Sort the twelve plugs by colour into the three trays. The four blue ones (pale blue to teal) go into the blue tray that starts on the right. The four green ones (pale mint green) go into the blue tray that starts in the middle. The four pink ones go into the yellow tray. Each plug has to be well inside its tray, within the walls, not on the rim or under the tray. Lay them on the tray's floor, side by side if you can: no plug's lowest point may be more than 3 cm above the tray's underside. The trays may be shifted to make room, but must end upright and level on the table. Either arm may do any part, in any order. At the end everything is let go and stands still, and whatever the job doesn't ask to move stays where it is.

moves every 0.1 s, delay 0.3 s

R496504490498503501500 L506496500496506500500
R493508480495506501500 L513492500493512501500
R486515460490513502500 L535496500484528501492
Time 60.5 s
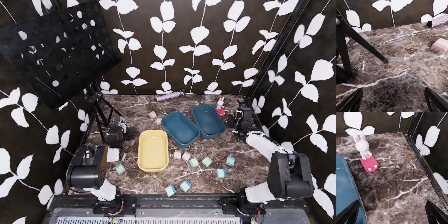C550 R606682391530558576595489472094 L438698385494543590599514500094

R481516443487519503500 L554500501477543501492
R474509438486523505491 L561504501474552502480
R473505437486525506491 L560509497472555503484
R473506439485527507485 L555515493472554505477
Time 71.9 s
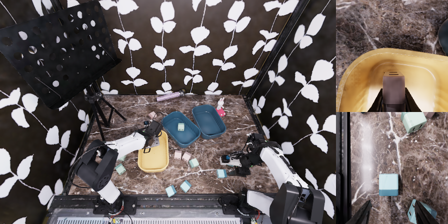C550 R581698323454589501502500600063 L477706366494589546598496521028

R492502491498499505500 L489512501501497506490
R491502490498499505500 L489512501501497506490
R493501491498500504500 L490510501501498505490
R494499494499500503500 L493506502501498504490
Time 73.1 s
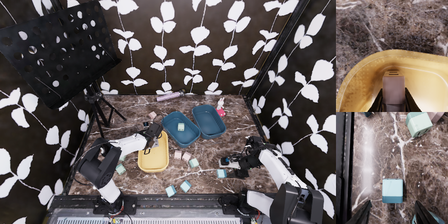C550 R579700321450587500500500600063 L475710366488587547597501523028

hold
R498509504500502500500 L500499499499500500514
R495518507501503500500 L500499499499500500510
R493527510502503500500 L499488498499500500509
R493531515504504500500 L499478497498500500500
R494528514503504500500 L496463492496498500500
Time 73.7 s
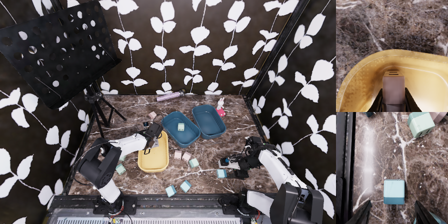C550 R579701320450587499500501600063 L474710366488587547597501523029

R495524511503503500500 L493451487494496499500
R497516509502502500496 L487450478494493498500
R499511506501502501500 L482457470492491497500
R500506506501502501460 L469475453488487496509
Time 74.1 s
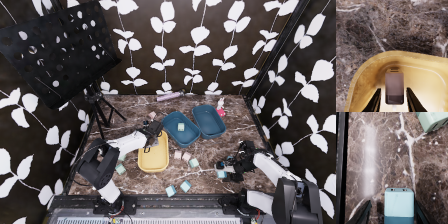C550 R576710319450587497500504600063 L474707366486588545597503524038

R500504505501502501460 L459487442484484496509
R501504503500501500460 L454495436483482494516
R501505502500501500460 L454503432482481493512
R504486505501503500460 L456509432482481492513
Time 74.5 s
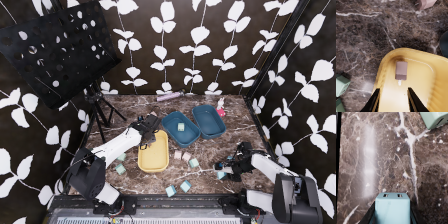C550 R575714319449586497501504600042 L469691360485590540594501533044

R507467508502504499460 L458511435483482491507
R504455530500511499490 L461513440486486491500
R501450551498518499490 L463514444488490492500
R497459572497525499490 L472516458493494493500
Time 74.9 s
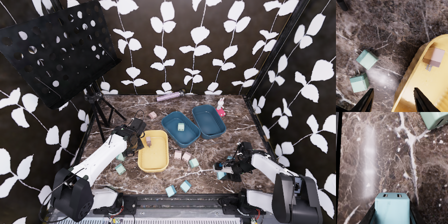C550 R575713319449586497501504600041 L454690343484595525585500552063

R495467584499529498490 L479518472497496494500
R493472590501532497490 L489523483497499496500
R492473595503534497490 L495526489496500498500
R492475596503536497490 L501518494498502498500
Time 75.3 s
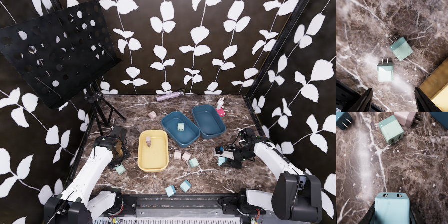C550 R575700332450586504513503599041 L442693330486598516575500566064

R492477597503538498490 L502510498
R492480598503538498490 L502504499
R492481598504538498490 L502503498
R491485598504537497490 L503504497
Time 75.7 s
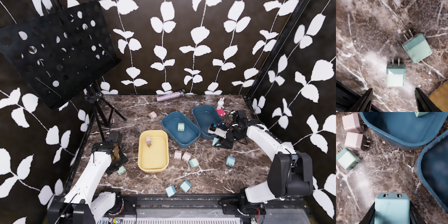C550 R570692356454587515538505592041 L438699325487598511573502568064

R491488597505537497490 L503504496
R491496597505535498490 L502503496
R492505595506533498490 L502501498
R493519588508529499490
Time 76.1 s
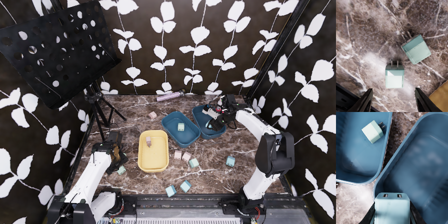C550 R564688386464589527568505573041 L438700326487598512573501568064

R493531580511525500490
R497542555509519500490
R499546539508515499490
R502536527508510499490
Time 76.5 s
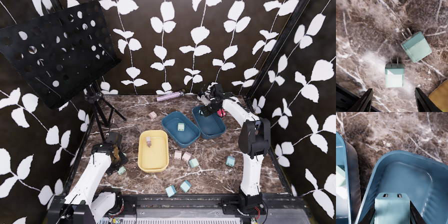C550 R559693411474589536585503553041 L439700325489599513574500567064

R502529520508507499490
R502519518507504499490
R502513517507502499490
R502506518508502499490
